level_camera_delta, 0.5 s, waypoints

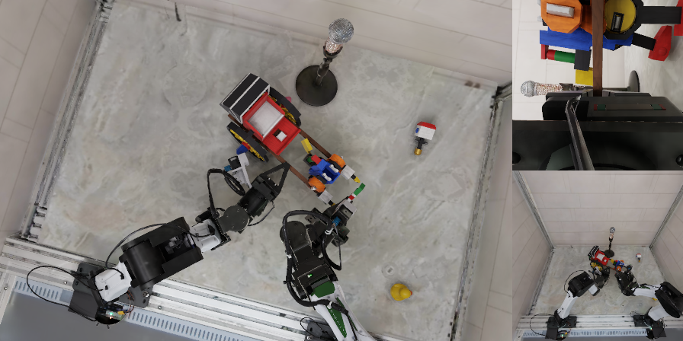R 215 1001 56, 66 25 71, -74 3 67, 9. L 72 1030 144, 67 -1 74, 1 100 0, 10. Camera 1139, 0 99 13, 100 0 0

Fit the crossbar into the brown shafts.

R482492517502500502491 L499500501500500500490
